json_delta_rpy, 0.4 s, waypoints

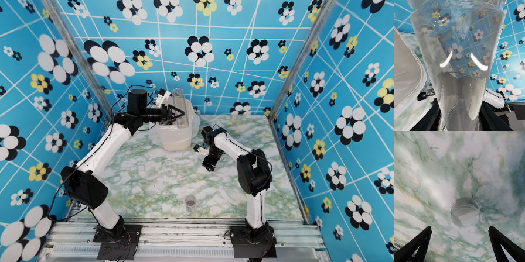R 334 -138 65, -3 -2 -100, 88 -47 -2, 92. L 404 26 369, 27 -92 -27, -40 -36 84, 54. Camera -103 -50 899, 62 0 -78, 1 -100 0

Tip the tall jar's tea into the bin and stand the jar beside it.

{"right": {"position": {"x": -50.7, "y": 29.3, "z": 34.2}, "rotation": {"roll": 0.0, "pitch": -0.5, "yaw": -20.2}, "grip": 1.00}, "left": {"position": {"x": -18.5, "y": 63.4, "z": -30.1}, "rotation": {"roll": 4.7, "pitch": -14.8, "yaw": 2.6}, "grip": 0.51}}
